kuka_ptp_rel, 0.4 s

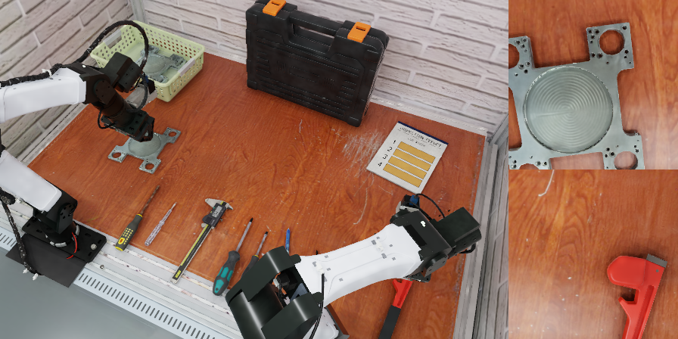R joints -44 60 47 -60 -19 -47, 197 -397 121, 41 8 -91, 18 -98 0, 55. L joints -8 76 51 -44 -1 -3, 289 270 91, 33 -3 -94, -7 -100 0, 65. Camera -236 -295 882, 55 25 -80, 42 -91 0

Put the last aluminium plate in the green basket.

R: GRIP(55.8)
L: PTP_REL {A1 -9.18, A2 -1.29, A3 -13.13, A4 10.80, A5 -4.11, A6 -9.68}
L: GRIP(65.3)
